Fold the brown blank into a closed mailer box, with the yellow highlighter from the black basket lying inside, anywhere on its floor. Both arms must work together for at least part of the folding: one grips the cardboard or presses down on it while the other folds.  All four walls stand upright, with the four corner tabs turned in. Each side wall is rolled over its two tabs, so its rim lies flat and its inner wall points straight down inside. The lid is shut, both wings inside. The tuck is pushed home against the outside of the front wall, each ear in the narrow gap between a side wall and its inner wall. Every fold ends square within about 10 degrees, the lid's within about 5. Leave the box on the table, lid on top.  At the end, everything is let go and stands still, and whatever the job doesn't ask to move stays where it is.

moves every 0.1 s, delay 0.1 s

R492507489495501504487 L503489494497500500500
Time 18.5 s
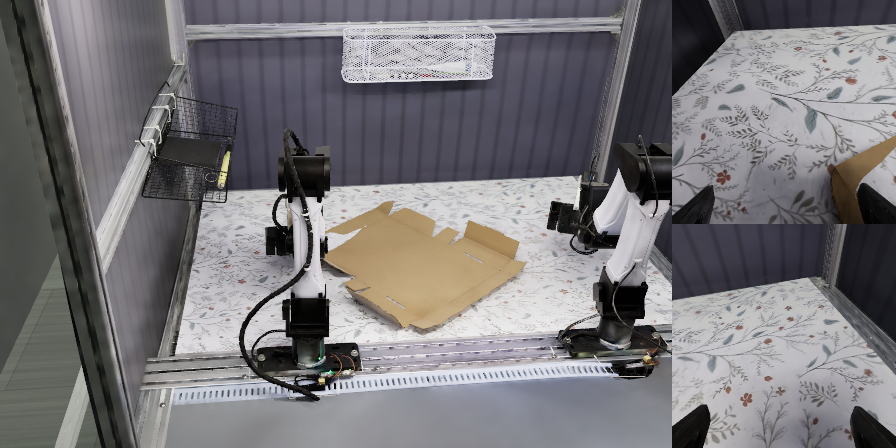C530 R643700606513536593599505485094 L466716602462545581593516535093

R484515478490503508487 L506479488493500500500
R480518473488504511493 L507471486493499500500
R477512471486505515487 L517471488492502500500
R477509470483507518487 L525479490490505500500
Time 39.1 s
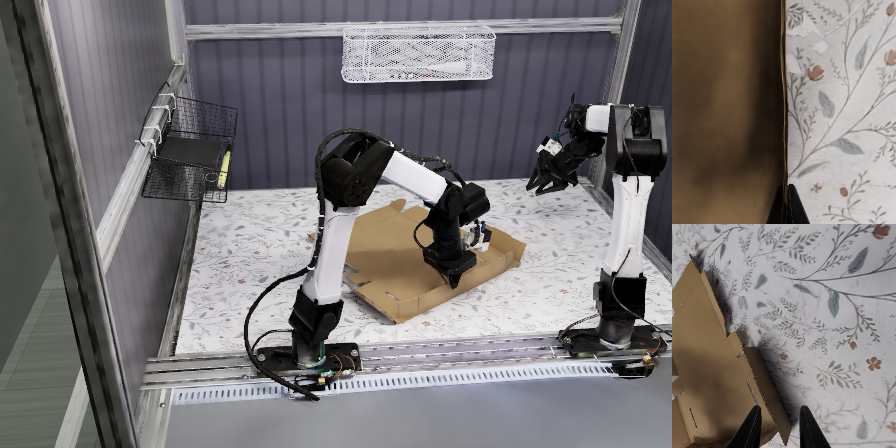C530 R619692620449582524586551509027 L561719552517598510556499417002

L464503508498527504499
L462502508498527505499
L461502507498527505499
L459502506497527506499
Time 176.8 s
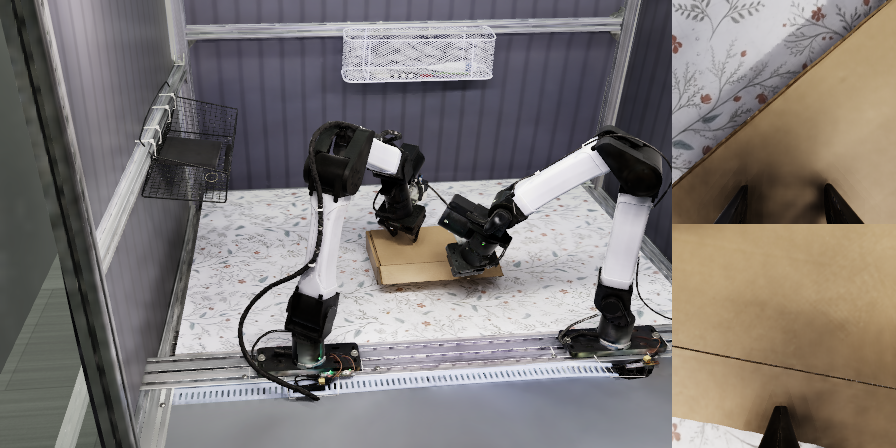C530 R566714563484587548595501530000 L539714594517594530583503445049

R504504499 L502510497
R502500500 L502510497
L502510497
L502510497
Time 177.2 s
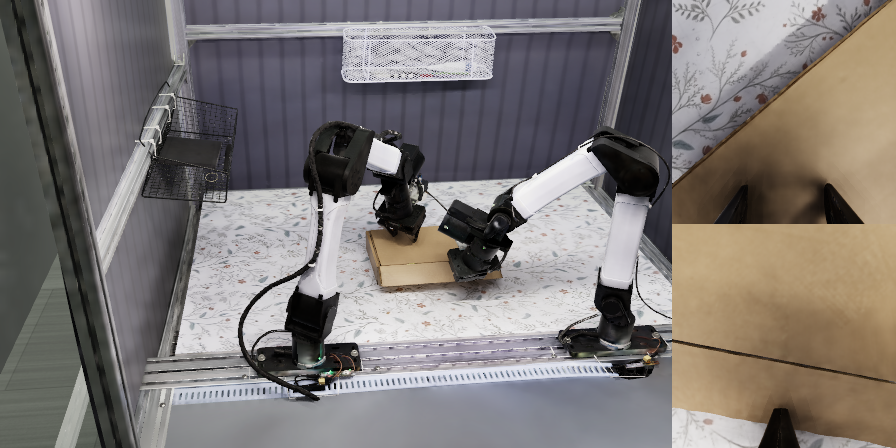C530 R567716562486587547595498531000 L539714594517594530583503445049

L502510497
L502510497
R497501506504500502500 L502510497
R493503512508500504500 L502510497
R493503511507500504500 L502510497
R494506513507499503500 L502510497
R495506512506499503500 L502510496
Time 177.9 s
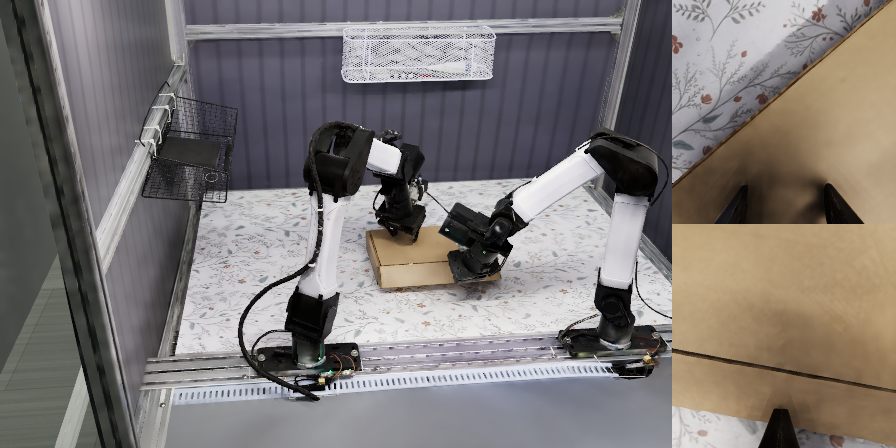C530 R567718563485585551595498530000 L539714594517594530583503445049

R496507511506499502500 L502510496
R496504513505499502500 L502510497
R496501514505500502500 L502510497
R496499514504500502500 L502510496
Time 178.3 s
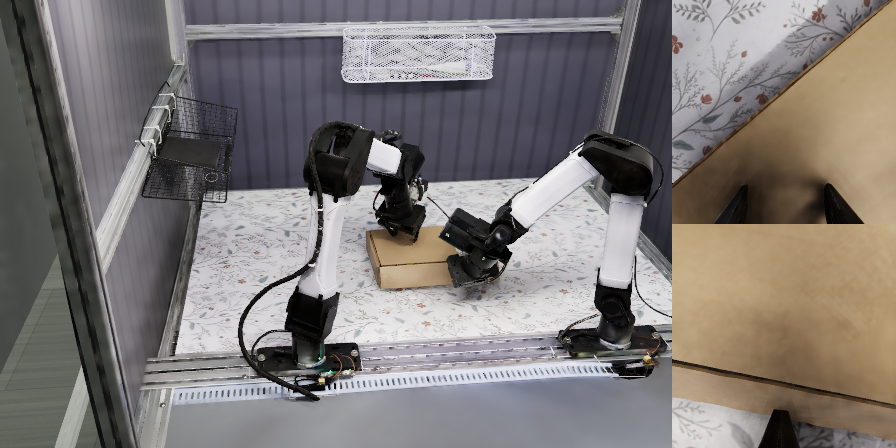C530 R567720565485583554595497532000 L539714594517594530583503445049

R497498514504500502500 L502510496
R497498515503501502500 L502510496
R498499513503501502500 L502510496
R497499510 L502510496
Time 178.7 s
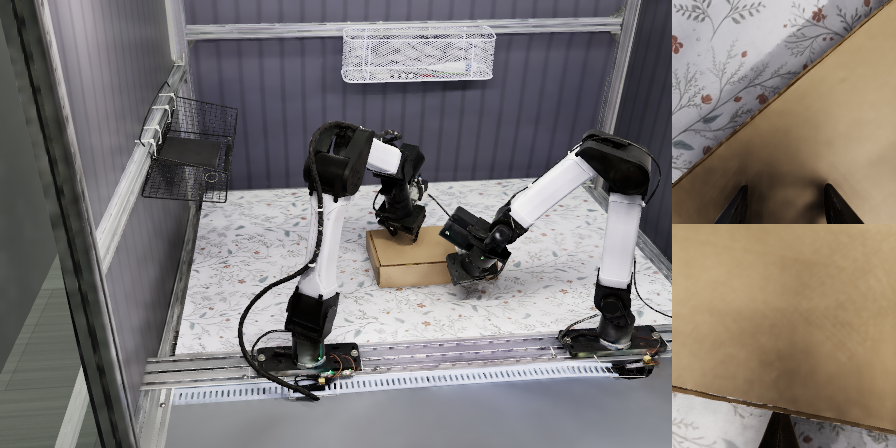C530 R567720567484582555595497531000 L539714594517594530583503445049

R496498507 L502510496
R497498507 L502510496
R497498507 L502510496
R497498507 L502510496
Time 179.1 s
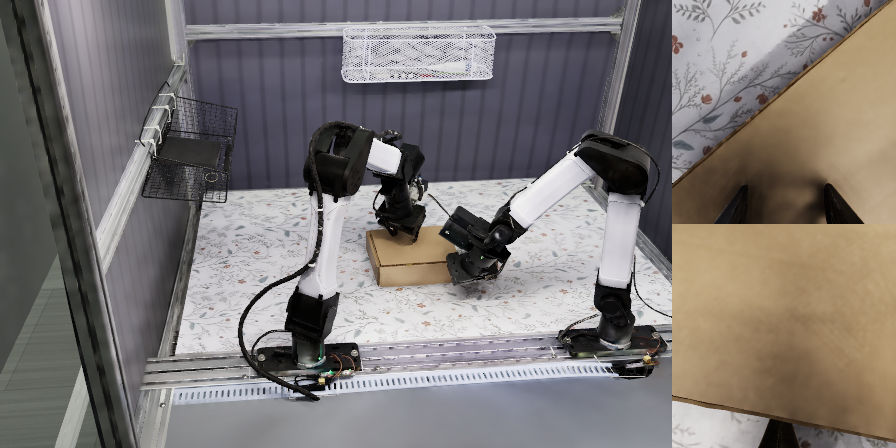C530 R567720568485582556595497531000 L539714594517594530583503445049

R497498506 L502510496
R497498504 L502510496
R498498502 L502510496
R498498502 L502510496
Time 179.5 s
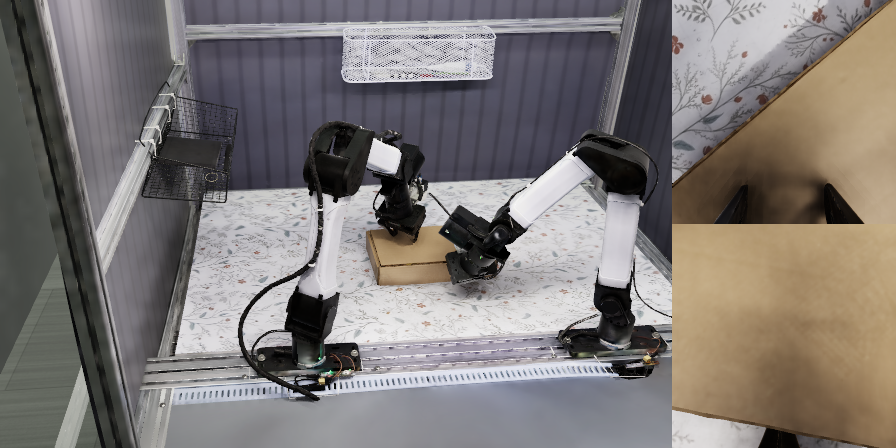C530 R567720569484581556595497531000 L539714594517594530583503445049

R498498502 L502510496
R498498502 L502510496
R498498502 L502510496
R498498502 L502510496
R498498502 L502510496
R498499501 L501510496
R498499501 L501510495
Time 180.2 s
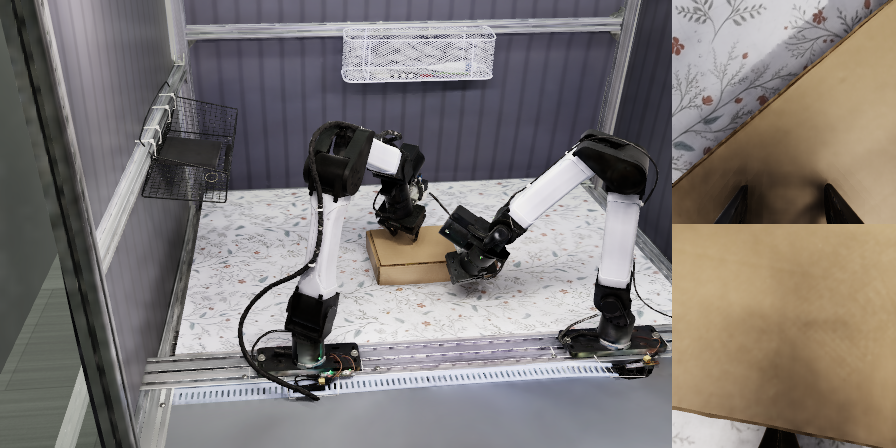C530 R567720569484581557595497531000 L539714594517594531584503445049

L501510495
L501510495
L501510495
L501510495
L501510495
L501510495
L501510495
L501510495
L501510495
L501510495
L501510495
L501510495
L501510495
L501510495
L501510495
R504496486498500499500 L501510495
R509492472496500497500 L501510495
R511492472496500496500 L501510495
R519488470495497495500 L500505496
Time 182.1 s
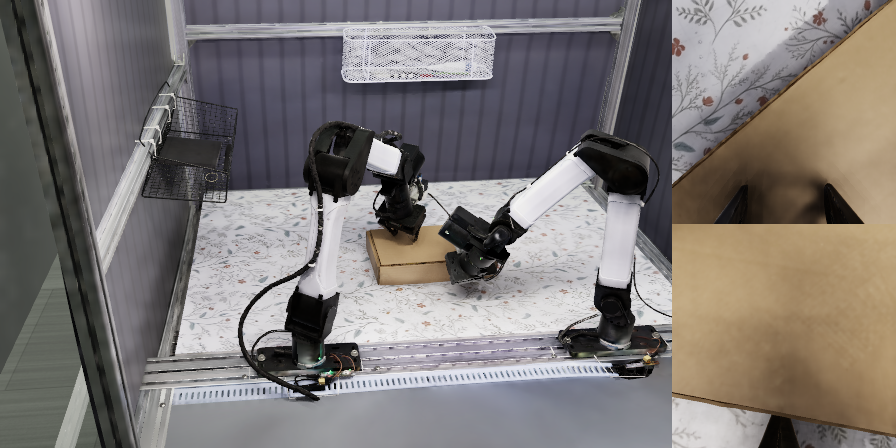C530 R566719567483580557595498531000 L539714594517594531584503445049

R529487473493496493500 L499500496499500501500
R541484478492495492500 L499495497
R551487480491493491500 L499490497
R548498481490493489500 L499489497
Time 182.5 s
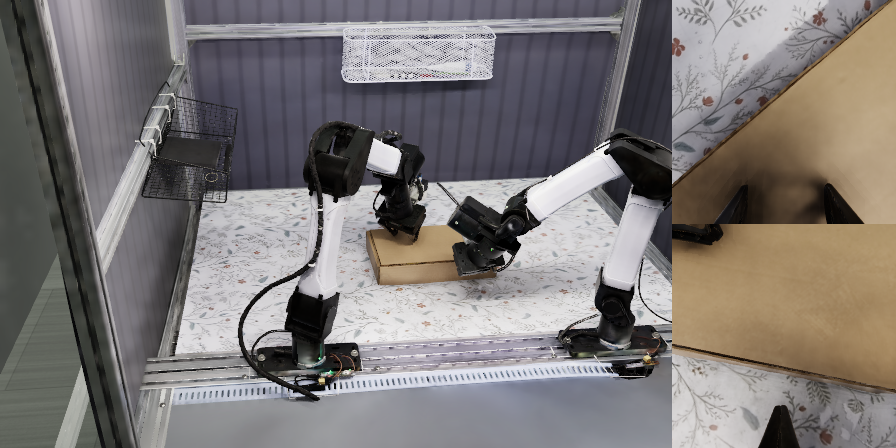C530 R569709564479579558595501533000 L539714594517594531584503445049

R550502482489492488500 L498485496499499501500
R549502481488491488500 L498481497
R545504481488491489500 L499480498499499500500
R544496485490493493500 L494466494502496498500
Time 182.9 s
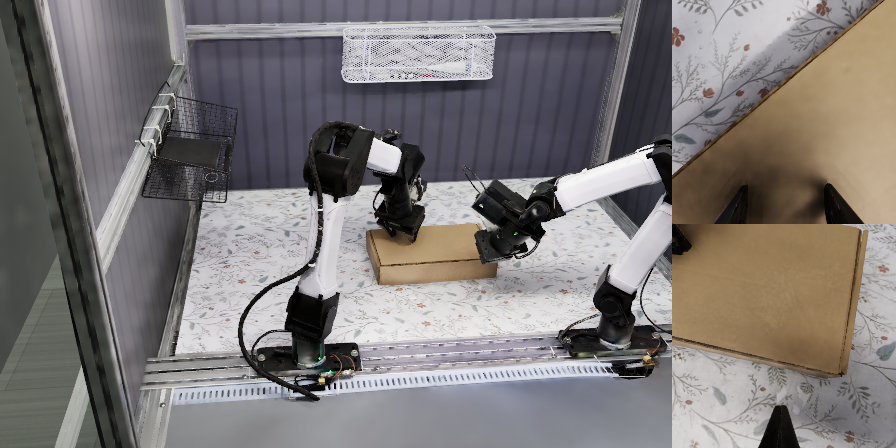C530 R581702565480580556594499534000 L538714593514595528584503446049

R544492488491495495500 L490451491506493496500
R535499486491495495500 L482450483508490495500
R522508482491494495500 L476453477510488494500
R510517480490493493500 L472464474509488494500
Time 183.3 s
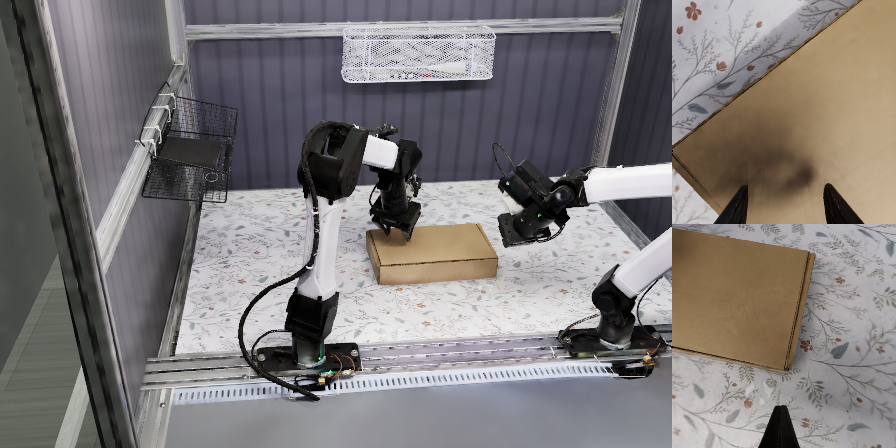C530 R591695567479579557594501533000 L533708587511595528587504451049

R507519480490494494500 L482473485507491495500
R507518482490495495500 L483476486507491495500
R507517482491495495500 L481476486508489495500
R506515485492496496500 L476475481509489495500
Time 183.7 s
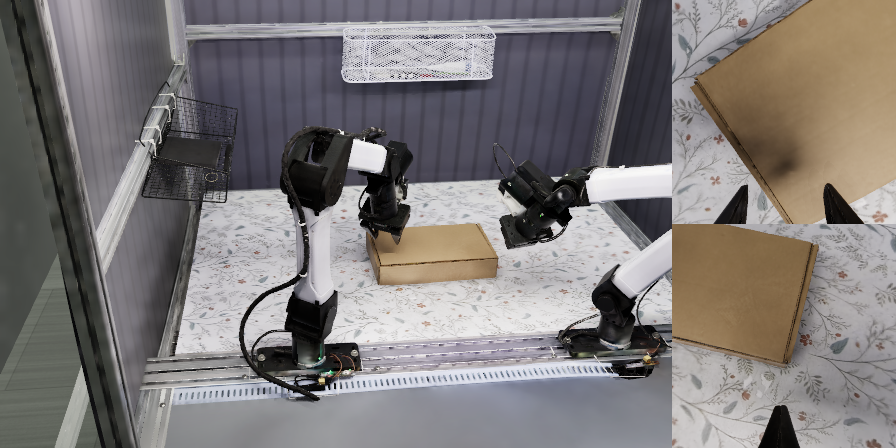C530 R591696565479581554593500536000 L526706578509595530591505459049

R506511488494497497500 L481472488510490494500
R504506493497499498500 L485473493510491494500
R502502497 L487477494509493494500
L488479494508494495500
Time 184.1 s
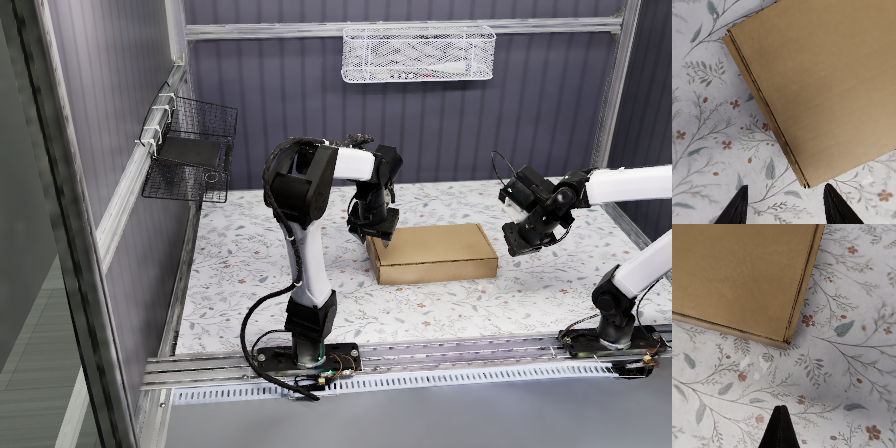C530 R593700562481585548592499539000 L519704571507594534594505467049

L490478496508494495500
L493478499508495495500
L494480500508496495500
L494481499507496495500
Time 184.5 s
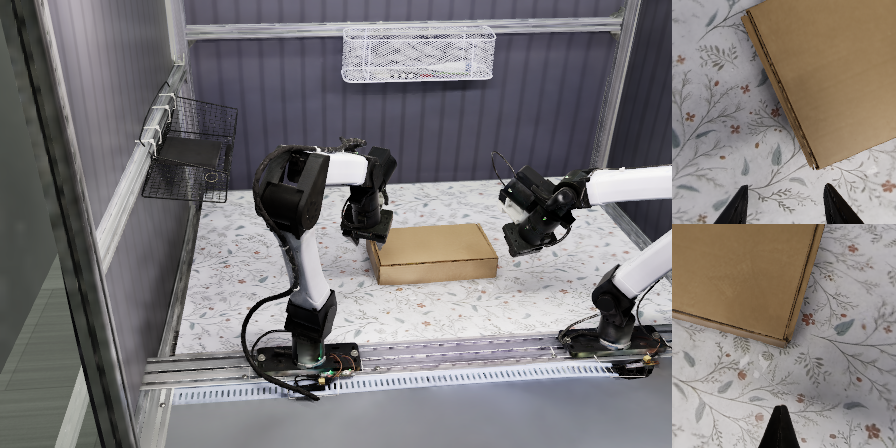C530 R593700562481586548592499539000 L516703568506593536595505471049

L495480499507497495500
L495480500508497495500
L496480501507497496500
L498482503507497496500
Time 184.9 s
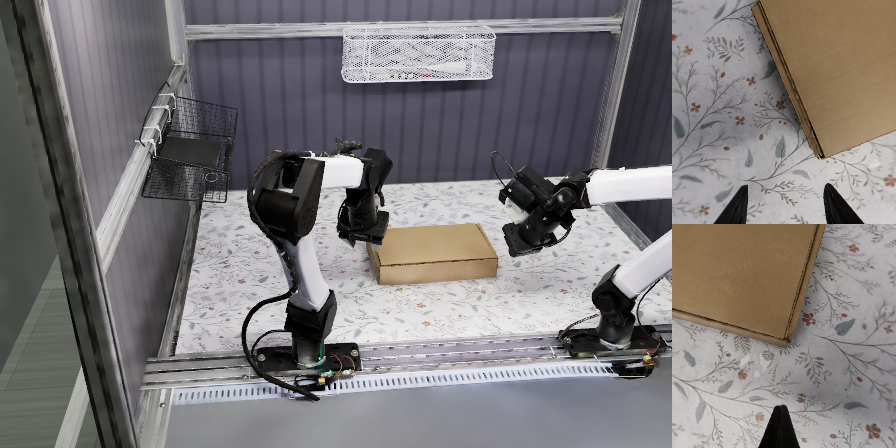C530 R593700562481586548592499539000 L513702565506593537596504473049

L500482506507498496500
L501482506507499496500
L502482506507499496500
L502482506507499496500
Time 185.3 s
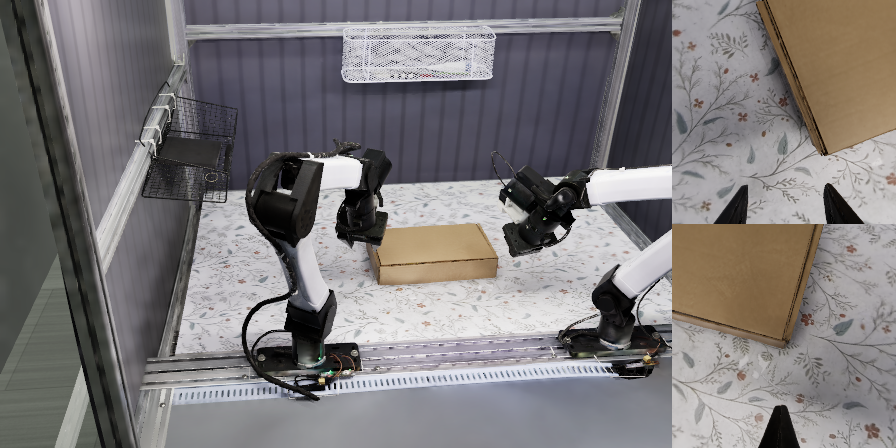C530 R593700562481585549592498538000 L513702565505593537596505474049

L502484506506499496500
L502488506504499497500
L502492506503500498500
L503494505
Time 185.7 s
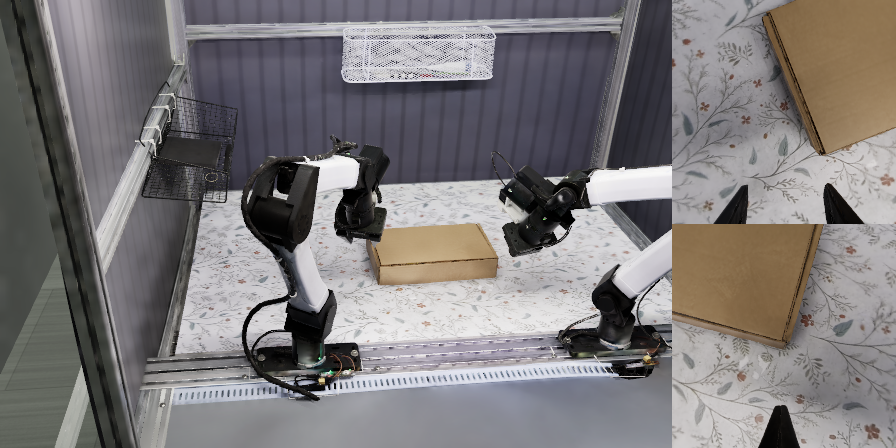C530 R593699562481585549592498538000 L512699565507591541597504475049

L503494505
L503495504
L503496503
L502498502
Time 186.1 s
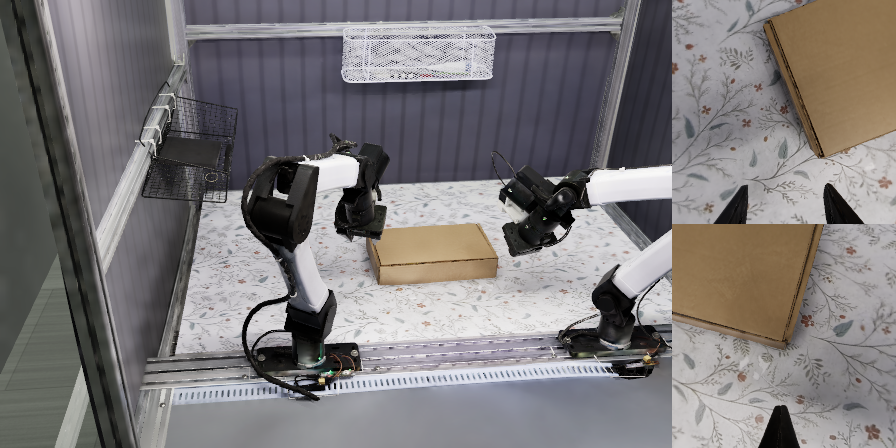C530 R593699562481585549592498538000 L513698566508590542597503476049

hold
hold
hold
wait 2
R500500500499500500540 L500500499500500500540
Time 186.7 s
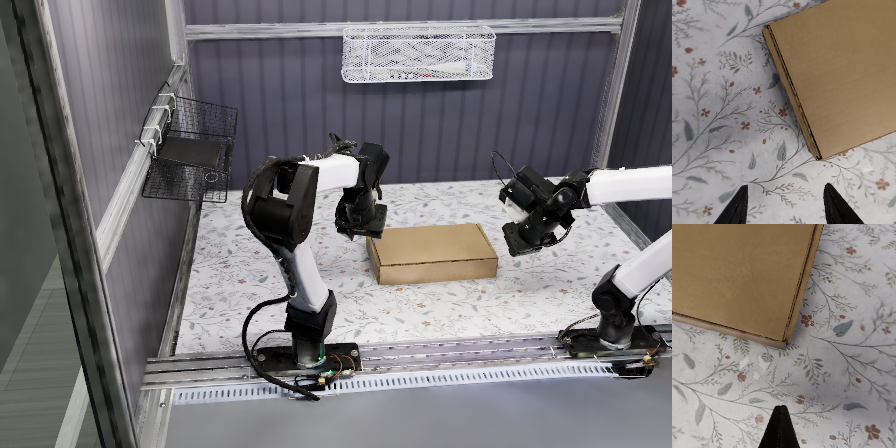C530 R593699562481585549592498538000 L513698567508590543597503476049

R500500500499500500540 L500500500500500500540
R500500500500499500540 L500500500500500500524
R500500500500499500540 L500500500500500500505
R500500500499500500540
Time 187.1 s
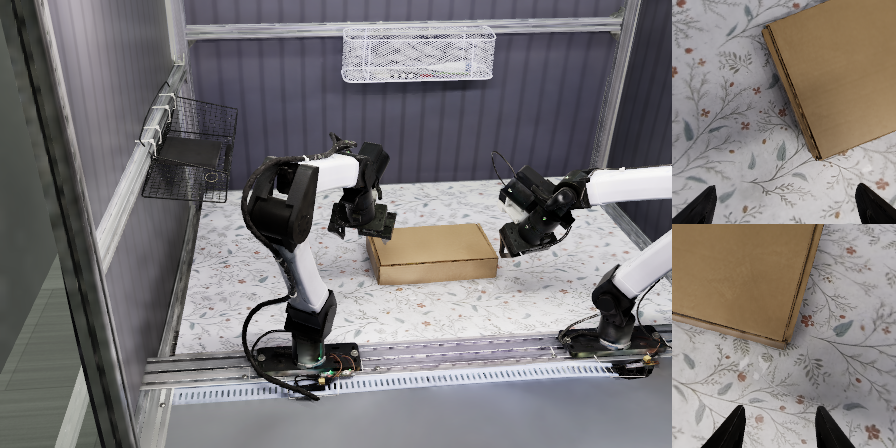C530 R593699562481585549592498538048 L513698567509590543597502475090

R500500500499500500527
R499500499500499500511
hold
hold
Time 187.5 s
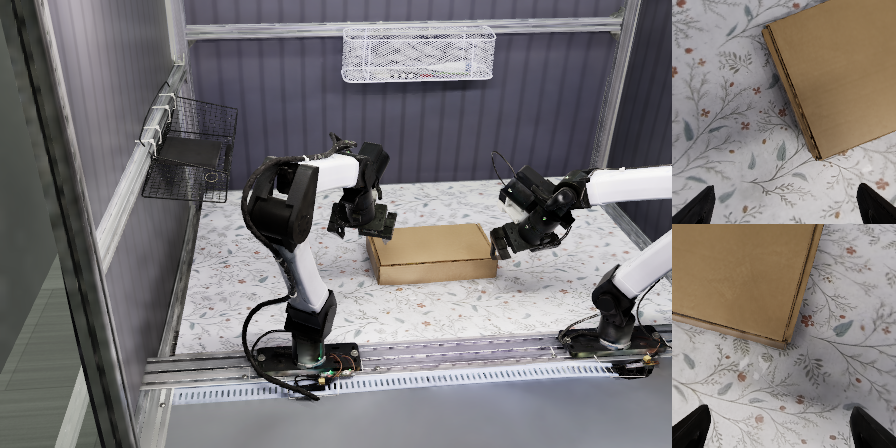C530 R593699562481585549592498538093 L513698567509590543597502475092

hold
hold
hold
hold
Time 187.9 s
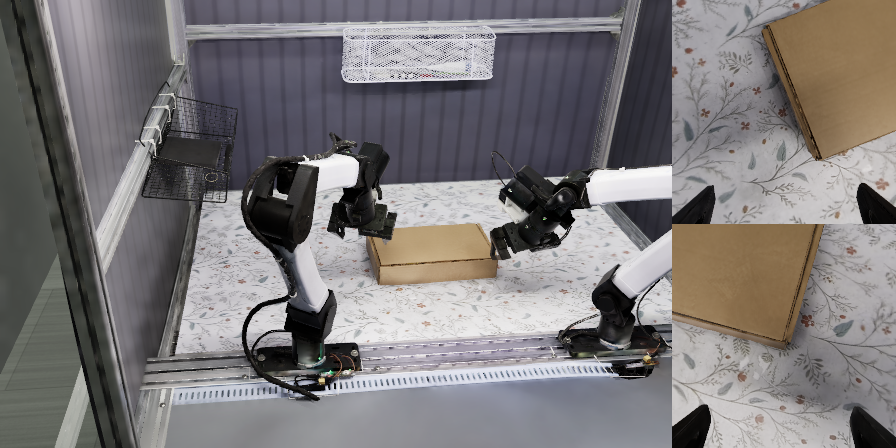C530 R593699562481585549592498538093 L513698567509590543597502475092

hold
hold
hold
hold
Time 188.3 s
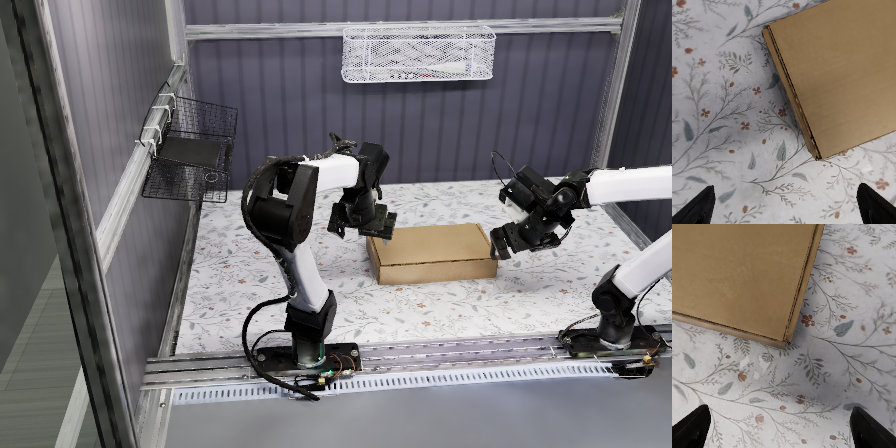C530 R593699562481585549592499539093 L513698567509590543597502475092

hold
hold
hold
hold
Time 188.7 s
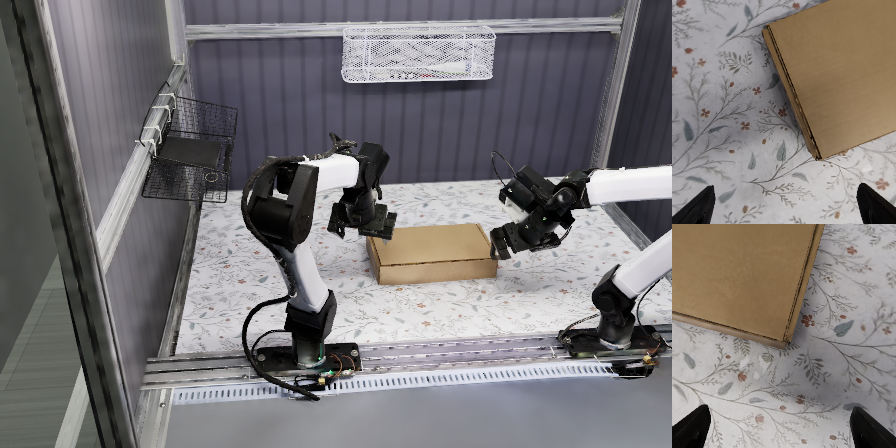C530 R593699562481585549592499539093 L513698567509590543597502475092

done
